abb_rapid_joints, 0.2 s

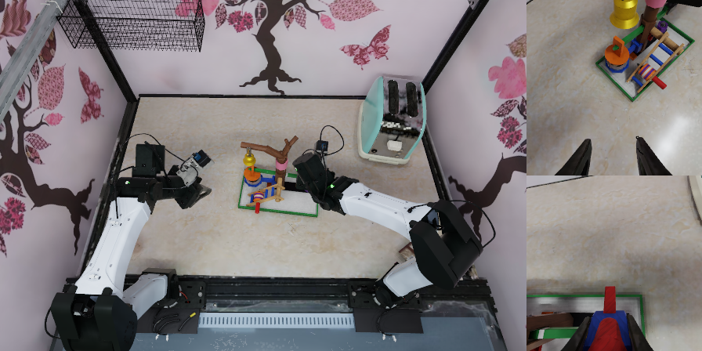R joints 42 90 52 -14 27 40, 344 -108 111, 72 0 -69, -10 -99 -11, 32. L joints -2 64 52 -48 30 40, 259 207 180, 43 -51 -74, -77 -64 0, 41. Camera -120 42 918, 49 0 -87, 0 -100 0
T_ROB_R: MoveAbsJ [41.7,90.2,52.0,-13.9,27.5,39.8], vmax, fine, tool0;
T_ROB_R: g_MoveTo 31.8;
T_ROB_L: MoveAbsJ [-2.1,63.7,52.3,-48.4,29.9,40.1], vmax, fine, tool0;
T_ROB_L: g_MoveTo 41.3;

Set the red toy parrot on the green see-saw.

T_ROB_R: MoveAbsJ [40.2,89.4,48.6,-8.4,23.6,41.2], vmax, fine, tool0;
T_ROB_R: g_MoveTo 0.2;
T_ROB_L: g_MoveTo 41.1;
